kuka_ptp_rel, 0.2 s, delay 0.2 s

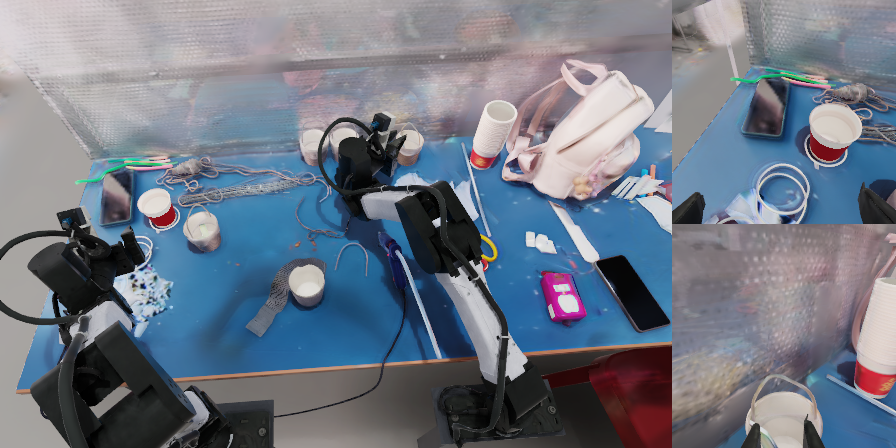R joints 26 149 103 47 73 -2, 596 -148 118, 69 -73 -1, -73 -69 3, 22. L joints 40 78 32 21 23 9, 339 461 153, 90 25 -37, 27 -96 1, 88. Camera -95 36 828, 54 -2 -84, -7 -100 -1

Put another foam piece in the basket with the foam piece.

R: PTP_REL {A1 -1.06, A2 -4.89, A3 -5.49, A4 -5.33, A5 -1.22, A6 -2.58}
R: GRIP(21.2)
L: GRIP(87.4)
